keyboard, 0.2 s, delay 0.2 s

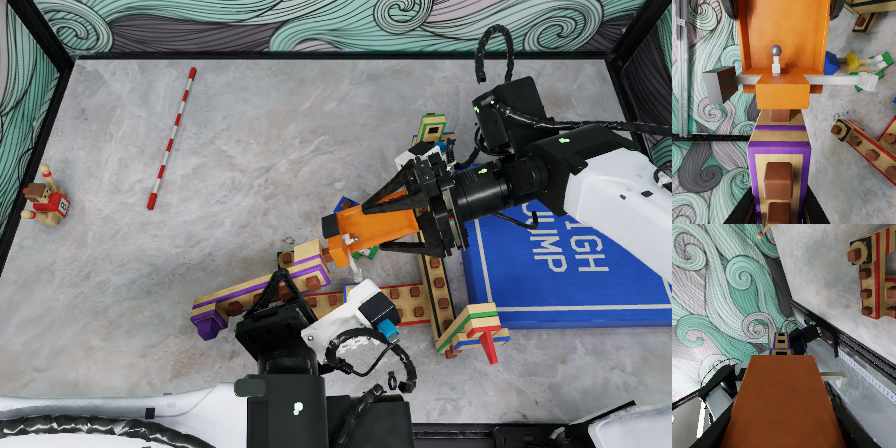R 51 489 248, -93 30 -20, 35 88 -32, 62. L -56 502 174, -9 40 91, 35 87 -34, 31. Camera 717, 0 89 45, 100 0 0

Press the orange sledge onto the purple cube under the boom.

R> a5 f4 s3 k1 q1 l1 x14 L> d9 r8 w1 i2 l3 x13
